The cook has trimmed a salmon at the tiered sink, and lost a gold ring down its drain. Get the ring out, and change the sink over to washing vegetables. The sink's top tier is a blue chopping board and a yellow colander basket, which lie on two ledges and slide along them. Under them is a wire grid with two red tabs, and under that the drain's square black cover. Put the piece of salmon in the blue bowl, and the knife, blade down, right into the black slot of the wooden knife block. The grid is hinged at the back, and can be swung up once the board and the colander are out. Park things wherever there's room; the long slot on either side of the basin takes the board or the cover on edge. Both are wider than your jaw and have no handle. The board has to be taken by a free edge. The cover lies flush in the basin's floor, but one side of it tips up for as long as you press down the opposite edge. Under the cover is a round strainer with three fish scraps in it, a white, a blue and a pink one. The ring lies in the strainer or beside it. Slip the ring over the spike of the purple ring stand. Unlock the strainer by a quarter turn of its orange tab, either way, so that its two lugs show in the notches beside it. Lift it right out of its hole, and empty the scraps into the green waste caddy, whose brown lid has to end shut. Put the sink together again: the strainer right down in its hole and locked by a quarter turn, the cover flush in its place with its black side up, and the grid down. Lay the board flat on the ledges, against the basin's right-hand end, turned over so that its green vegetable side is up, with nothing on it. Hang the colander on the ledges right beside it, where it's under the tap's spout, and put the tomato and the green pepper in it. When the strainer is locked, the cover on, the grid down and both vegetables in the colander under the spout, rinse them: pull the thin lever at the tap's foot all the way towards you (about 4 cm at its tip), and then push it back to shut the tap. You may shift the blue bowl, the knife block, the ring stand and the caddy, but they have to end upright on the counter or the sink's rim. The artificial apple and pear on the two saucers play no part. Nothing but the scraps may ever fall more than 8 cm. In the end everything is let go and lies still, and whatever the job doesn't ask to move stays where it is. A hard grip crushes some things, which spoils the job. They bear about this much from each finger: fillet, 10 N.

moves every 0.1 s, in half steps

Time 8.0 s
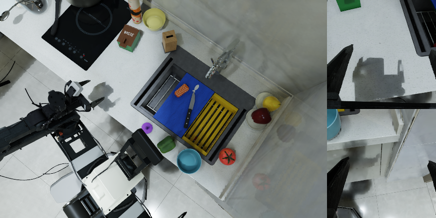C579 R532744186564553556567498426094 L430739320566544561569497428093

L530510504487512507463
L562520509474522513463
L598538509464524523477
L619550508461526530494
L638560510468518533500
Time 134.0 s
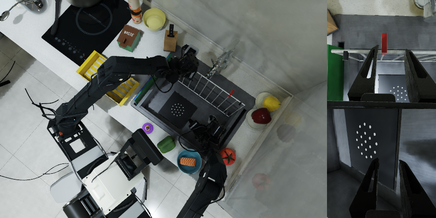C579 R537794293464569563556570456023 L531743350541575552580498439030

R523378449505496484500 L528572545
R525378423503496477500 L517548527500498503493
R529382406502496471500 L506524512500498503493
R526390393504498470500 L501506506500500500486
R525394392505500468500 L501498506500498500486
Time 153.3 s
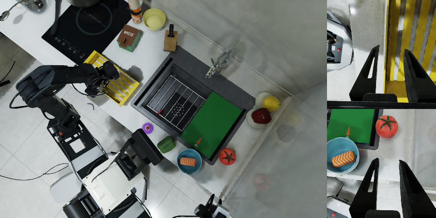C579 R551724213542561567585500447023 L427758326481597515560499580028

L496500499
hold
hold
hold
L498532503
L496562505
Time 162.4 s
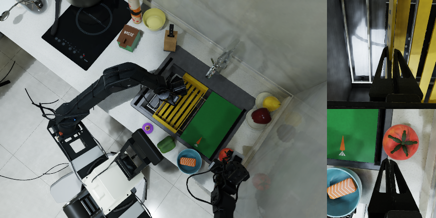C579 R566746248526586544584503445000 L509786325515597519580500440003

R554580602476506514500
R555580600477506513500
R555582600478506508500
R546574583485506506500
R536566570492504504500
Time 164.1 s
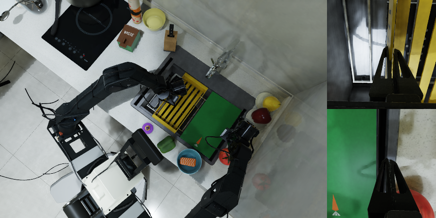C579 R580765273521593529580500440000 L509786325515597519580500440003

R497554498
R495558493
R497548495
R497540495
R498524496
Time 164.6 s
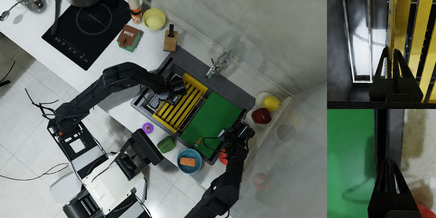C579 R580775273522593528579500439000 L509786325515597519580500440003

R498514496
R489506504
R481506511
R475506516
R472506516
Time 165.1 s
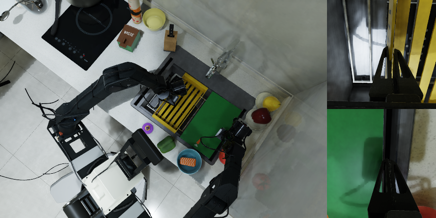C579 R578777274522594528579500439000 L509786325515597519580500440003

R475506516
R472506519
R479506514
R486506504
R494484495
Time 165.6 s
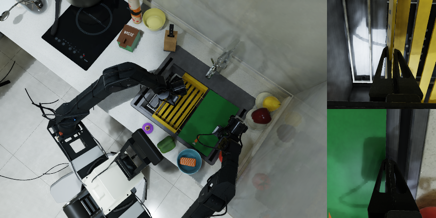C579 R575776277522594528580499439000 L509786325515597519580500440003

R500458490
R503440490
R509428495
R506452499
R500480500
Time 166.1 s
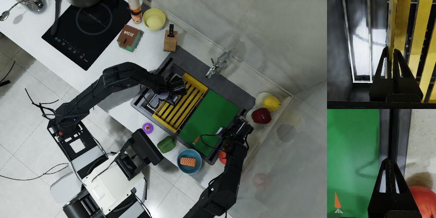C579 R576765274522594528580499439000 L509786325515597519580500440003

hold
R496502499
R496502502
R496502502
R497502500
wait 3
R506528499
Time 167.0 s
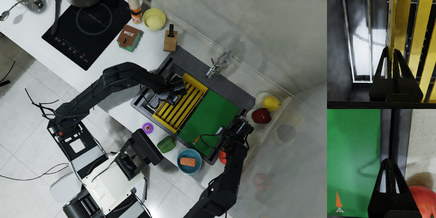C579 R576765275521593529580500440000 L509786325515597519580500440003

R511554499
R509562495
R506558492
R502542497
R502532497
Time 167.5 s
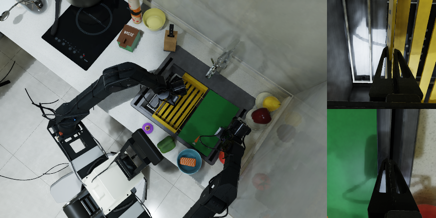C579 R577776275521594528580501439000 L509786325515597519580500440003

R502520497
R502510497
R496502502
R488500508
R486502512
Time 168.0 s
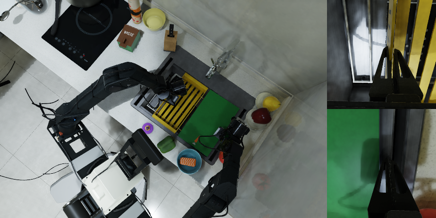C579 R576778276521594528580500440000 L509786325515597519580500440003

R482502513
R488504508
R492502507
hold
hold
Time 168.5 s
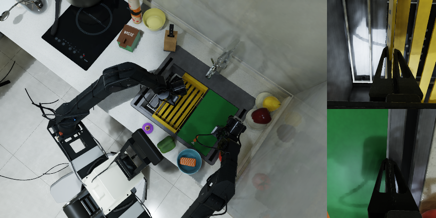C579 R574778277521594528580500440000 L509786325515597519580500440003

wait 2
R503466500
R503434500
R502414491502508497500 L507500495
R505404481503516492500 L513500490
R501416447499526492540 L520502488
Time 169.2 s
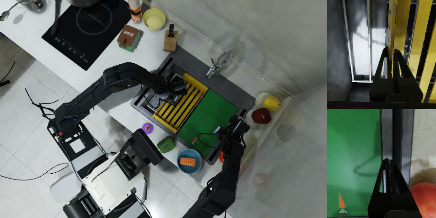C579 R574764273525594525574498433006 L510786324514597519580500441003

R498428422497534488540 L522504482
R489450394497540490540 L516504487
R483460384504544495540 L508502493
R481478393507542501540 L504502495
R480490407512538504532 L504502495
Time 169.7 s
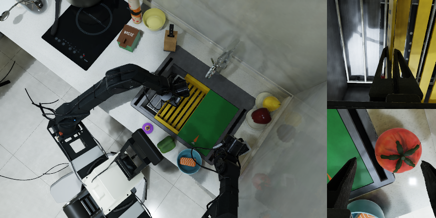C579 R570756250535593515544498410082 L511786323514597520580500441003

R488496444508520503516 L504502495
R496496476502504501505 L504502495
R500496497 L502502494
L502502497
L502502497
L502500497
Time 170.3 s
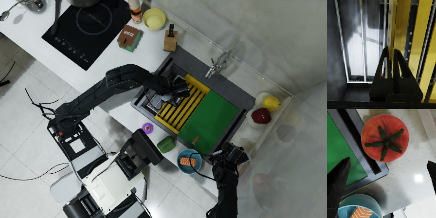C579 R569756245534593515539500408092 L512786323514597520580500441003

L502500497
L502500497
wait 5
L502500497498500499517
L502500497498500499517
L500500500500500500511
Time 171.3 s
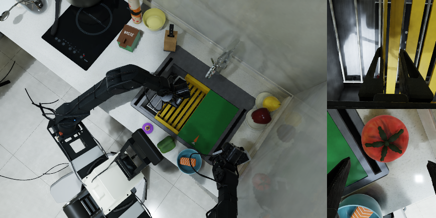C579 R569756245535593515539500408092 L513786322516597519580499440017

L492502507
L492502507
L494500508
L490470500
L485440490
L488420470501504498540
L493416454501508496540
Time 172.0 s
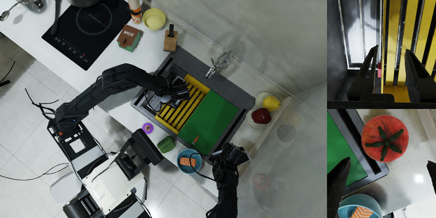C579 R569756245535593515539500408092 L511778319514597519580500440031

L491426421499514494540
L489436399501516493534
L488442380499518494522
L489446376497518495509
L487454375498520493500
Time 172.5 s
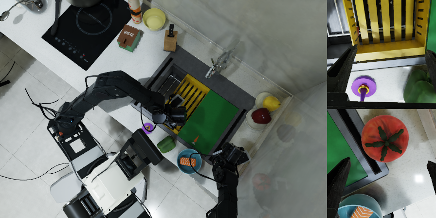C579 R569756245535593515539500408092 L509763294522596516573495432083

L483460374502520491500
L474474372505524494500
L467486369507528498500
L465498390506528512500
L468504408504530524500
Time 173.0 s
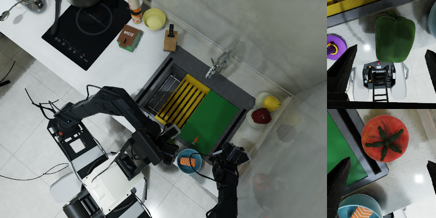C579 R569756245535593515539500408092 L503755264528595513558494419083

L486506450503518515500
L495510481502506507500
L494508498
hold
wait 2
L510536510502498501500
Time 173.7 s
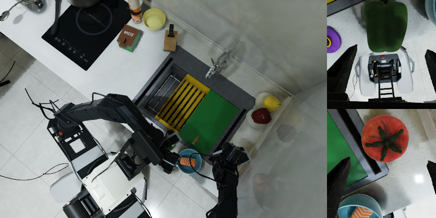C579 R569756245535593515539500408092 L502757258523597513553499415083

L519570518502496501500
L521588522
L513588518
L505554509502498501493
L499522504502498501493
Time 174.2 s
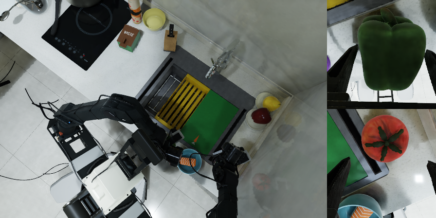C579 R569756245535593515539500408092 L505772262522597514555500416081

L500504500500500500486
L502500501500500500486
L502500501500500500486
L503500500500500500486
L501500498500500500486
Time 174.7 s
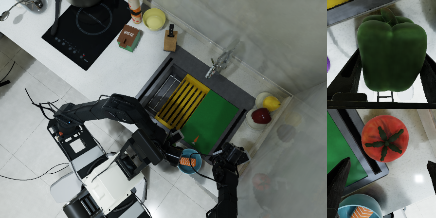C579 R569756245535593515539500408092 L506772262522597514555500416061

L500500500500500500486
L500500500500500500486
L500500500500500500493
L500500500500500500493
L499500502500500500493
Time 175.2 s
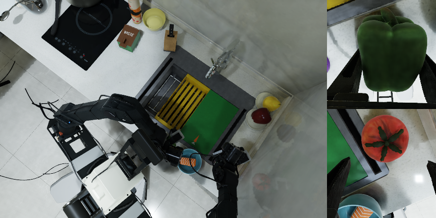C579 R569756245535593515539500408092 L506772262522597514555500416060

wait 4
L500470500
L502438501
L513426516501496496490
L523430532502494491490
L532454559503488492490
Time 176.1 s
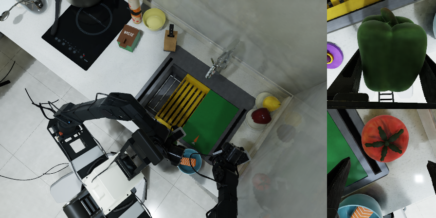C579 R569756245535593515539500408092 L506762264522596515555500417060

L540474581505484491490
L551494612509480492490
L556500626509478492490
L561506633509476489490
L561508633510476487490
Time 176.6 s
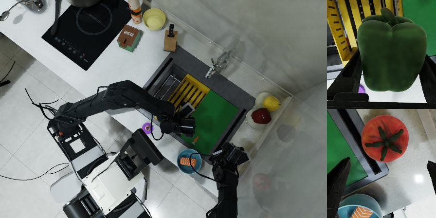C579 R569756245535593515539500408092 L518761289524594524566502425060

L559512631510476487490
L560516627510478487490
L553526614510482487490
L545534600510484487490
L531550573506488492490
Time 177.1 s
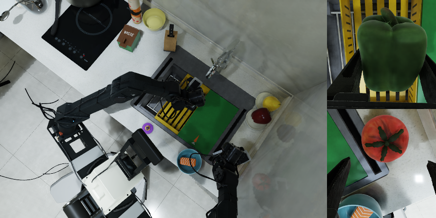C579 R569756245535593515539500408092 L532765320530588537578499437060

L523562551507490495490
L511582524504494498490
L503596510
L494584501
L494564501
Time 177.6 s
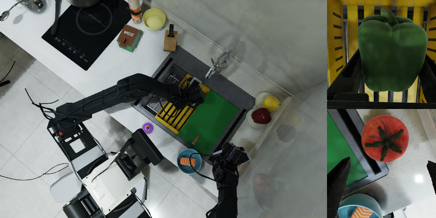C579 R569756245535593515539500408092 L535783324531587540580499440060

L497532500500500503520
L500510503500500500520
L500502503500500500513
L499500504
L499500504
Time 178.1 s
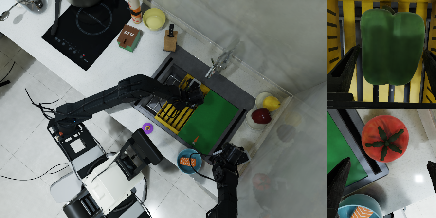C579 R569756245535593515539500408092 L535785324531587539580499440077

L499500504
hold
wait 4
R509520505
R517540508
R521558509
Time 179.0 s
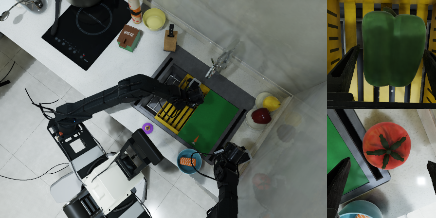C579 R572759247535592517539502408092 L535785325531587540580499440077

R519570508
R519566508
R518562507
R510540503496500502493
R503518500497500500493
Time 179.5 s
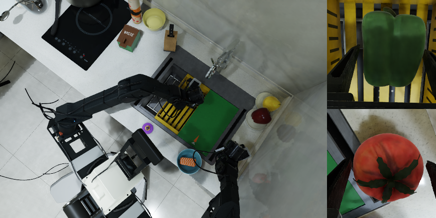C579 R575771248534593515539501408088 L535785325531587540580499440077

R500506500500500500486
R502500501500500500486
R502500501500500500486
R503500500500500500486
R501500498500500500486
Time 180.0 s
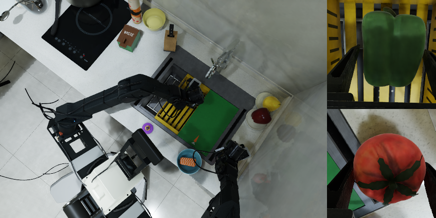C579 R575772249534593515539501408074 L535785325531587540580499440077

R500500500500500500486
R500500500500500500493
R500500500500500500493
R500500500500500500493
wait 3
R500468500 L490472487
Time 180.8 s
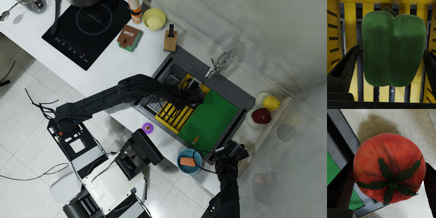C579 R575771248534593514539500408073 L535785325530587540580500440077

R499434502500498500490 L480442474
R488420521501490498490 L468414467497504498500
R474422538502484497490 L461400466492508494500
R443454559502474501490 L435402489487514494500
R423478571499466504490 L415408507482520493500
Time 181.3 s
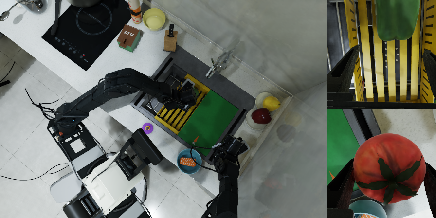C579 R568757255531593518551500414073 L523770318532590530574495433077

R402498588496460505490 L398406526483520489500
R390512596496458505490 L388404538486516486500
R382518603499458504490 L381404541488514486500
R383522599500460503490 L381408541491514485500
R383524599502460501490 L379412539494512482500
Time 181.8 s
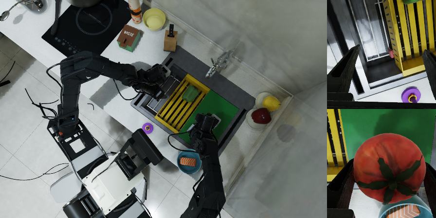C579 R542759278521594527577501437073 L496753324542590510559481422077

R383526599503460500490 L378416538493510479500
R388532592504462498490 L376418537497508478500
R394538585504464498490 L376420537503504477500
R417554562501470498490 L371424533513498480500
R438566545501476498490 L371426533522492482500
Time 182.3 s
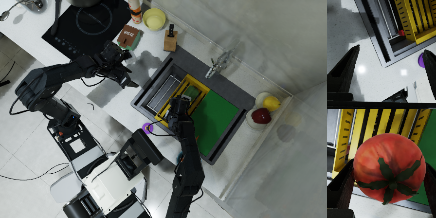C579 R519766297513593535593501464073 L467736332559581504546471416077

R467588522498488499490 L374430527536478487500
R484600510 L378438528542466495500
R494570498 L416458515534472499500
R495550493 L432466518537464504500
R494540498 L437472519539458508500
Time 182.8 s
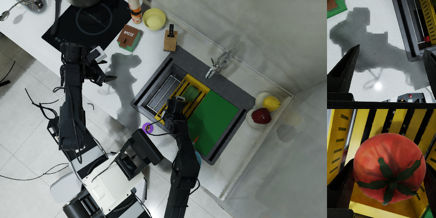C579 R516782300513593535594500466073 L446725337557573538561493421077

R497524500502498501515 L464484507526474506500
R498514496500498500515 L482494506509482502500
R498504499500500500510
hold
hold
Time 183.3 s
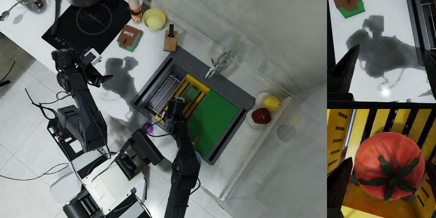C579 R516785300512593536594500467087 L443724338552570549568500427077

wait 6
R496466486 L530504504486516492493
R491432473 L559508506474532484493
R495402458504500501500 L606514508475542477486
R506390448508500503500 L626526516470530476486
R530398421511500506500 L645530513479520475486
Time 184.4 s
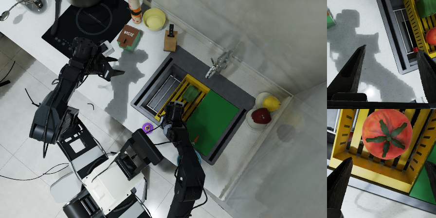C579 R514770290510593537595503468087 L460725341567569528555479419060

R548406405515500507500 L654536513483512476486
R561416385516502505500 L655540508487504477486
R566416379517504504500 L645546508489498481486
R566420376520504503500 L639546506492492481486
R566420376524504502500 L637548507495488481490
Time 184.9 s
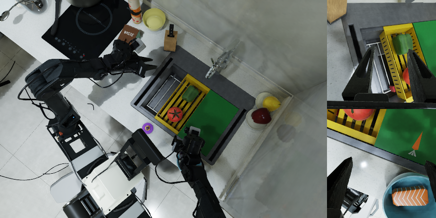C579 R527752264505587549594512469087 L495731346579554528553463423036

R567424374525508497500 L638552503495488481495
R565424373527510496500 L638554503498484480500
R563426373529512492500 L638558503501480480500
R561426372530516488500 L640560501499480479500
R559426371527524478500 L639562498500478477500
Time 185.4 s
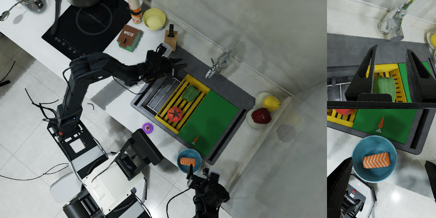C579 R541736234513574566593515465087 L527737350582535545557452434034

R559426368524532470500 L636562499503476477500
R549436388518532468500 L616560493502482478500
R543448404509536466500 L597558490502486481500
R522470446503522480500 L553544491502492491500
R509490476499512489500 L522530489
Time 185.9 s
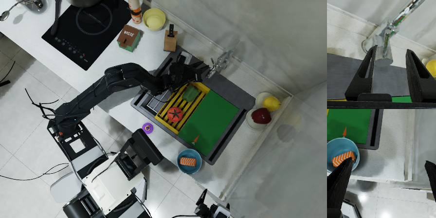C579 R551724213541561567585501447087 L548744351580521556557444440034

L504514495
L501496498
L501496498
L501496498
hold
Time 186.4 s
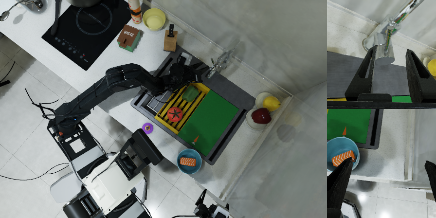C579 R550725213542561567585500447087 L549746350580522557558444440034

hold
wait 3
L523506516
L546512532
L556522539
L553534542
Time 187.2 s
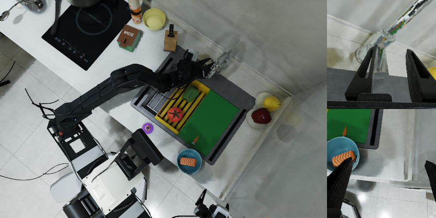C579 R550725213542561567585500447087 L557744355580519557556443440034

L533532526
L510526510
L500518503498502503494
L499510502499502502494
L498506503499500502488
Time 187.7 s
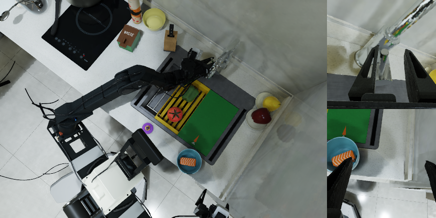C579 R550725213542561567585500447087 L560747357580520556557443440027

L498506503499500502488
L499504504500500500488
L499504502500500500489
L500504500500500500491
L501502498500500500493
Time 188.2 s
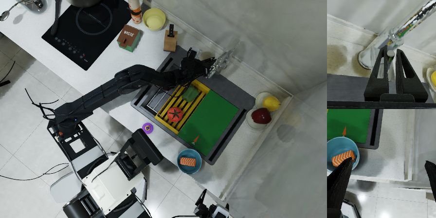C579 R550725213542561567585500447087 L560748358580521557557444440009

L501500498500500500495
L501500498500500500495
L501500498500500500495
L501500498500500500504
hold
hold
